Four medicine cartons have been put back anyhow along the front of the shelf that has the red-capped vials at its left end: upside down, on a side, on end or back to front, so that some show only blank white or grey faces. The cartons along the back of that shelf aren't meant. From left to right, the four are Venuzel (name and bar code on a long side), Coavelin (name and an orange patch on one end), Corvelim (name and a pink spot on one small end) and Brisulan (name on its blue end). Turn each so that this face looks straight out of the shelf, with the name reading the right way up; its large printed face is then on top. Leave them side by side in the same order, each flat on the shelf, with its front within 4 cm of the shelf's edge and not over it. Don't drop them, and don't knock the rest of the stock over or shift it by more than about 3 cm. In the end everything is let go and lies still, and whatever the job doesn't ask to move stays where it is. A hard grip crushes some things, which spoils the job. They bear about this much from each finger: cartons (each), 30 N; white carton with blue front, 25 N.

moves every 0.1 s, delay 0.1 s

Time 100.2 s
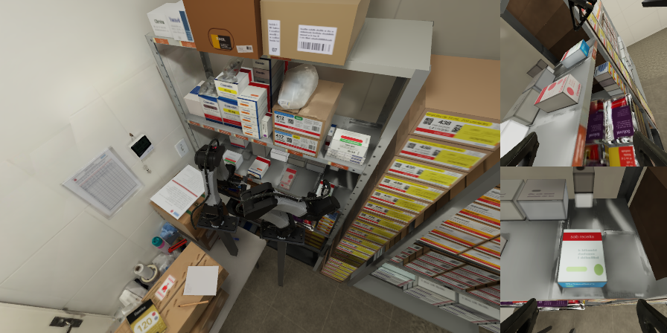C552 R566748387540556573588499453092 L488757412597519488479562424092

R495499501501498502500
R497498501
R499498501
R500498500
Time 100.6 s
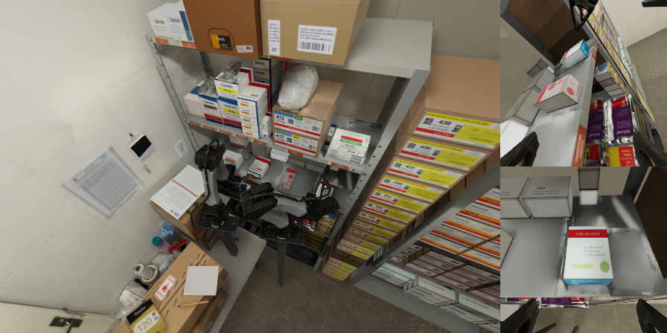C552 R565748387537557573589501454092 L488757412597519488479562424092

hold
hold
hold
hold
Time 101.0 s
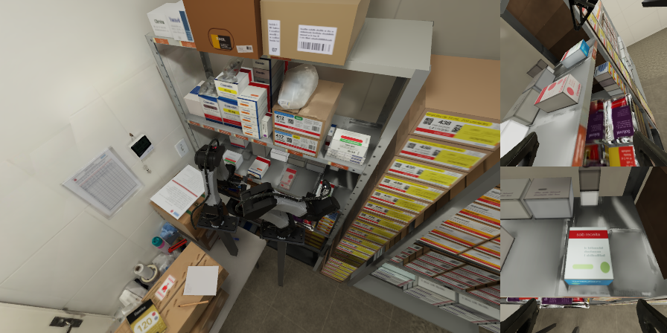C552 R564748387537557574589502454092 L488757412597519488479562424092

hold
hold
hold
hold
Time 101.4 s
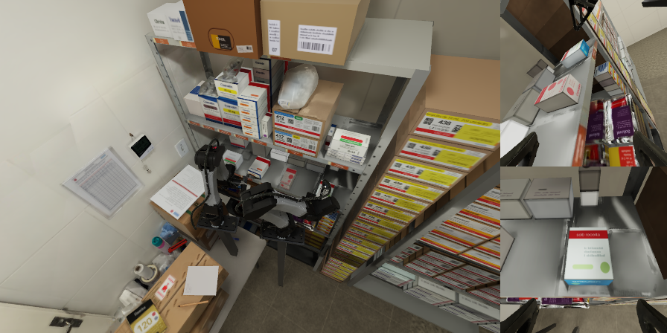C552 R564748387537557574589501454092 L488757412597519488479562424092

hold
hold
hold
hold
